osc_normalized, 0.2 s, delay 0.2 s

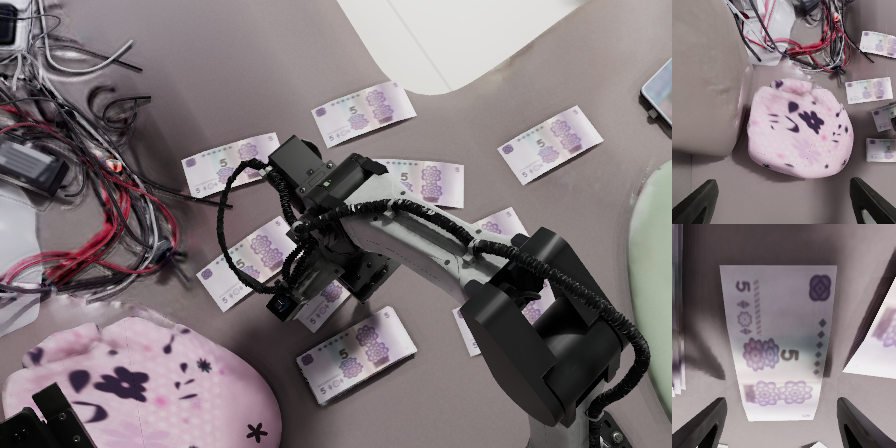R 348 -111 30, 3 -1 -100, 95 30 3, 80. L 283 245 305, 48 -2 -88, 1 -100 2, 94. Camera 113 32 950, 29 -17 -94, -50 -87 0

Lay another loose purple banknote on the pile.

[-0.004, -0.003, -0.018, -0.008, 0.014, 0.000, -0.71, 0.000, 0.000, 0.000, 0.000, 0.000, 0.000, -1.00]
